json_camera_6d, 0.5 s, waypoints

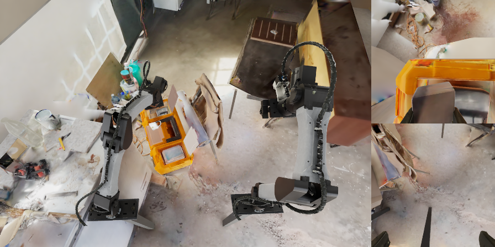R 336 -45 742, 2 10 100, 100 -4 -1, 93. L -188 -104 1085, -25 7 96, 93 -24 26, 38. Camera 926, -3 -53 -85
{"right": {"position": [0.336, -0.045, 0.742], "rotation": [-0.038, -0.995, 0.097, 0.999, -0.040, -0.014], "gripper": 0.093}, "left": {"position": [-0.188, -0.104, 1.085], "rotation": [-0.253, -0.968, 0.008, 0.934, -0.241, 0.264], "gripper": 0.038}}

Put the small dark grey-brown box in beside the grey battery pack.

{"right": {"position": [0.336, -0.045, 0.742], "rotation": [-0.039, -0.995, 0.096, 0.999, -0.040, -0.013], "gripper": 0.093}, "left": {"position": [-0.187, -0.093, 1.092], "rotation": [-0.249, -0.968, 0.029, 0.933, -0.232, 0.274], "gripper": 0.000}}
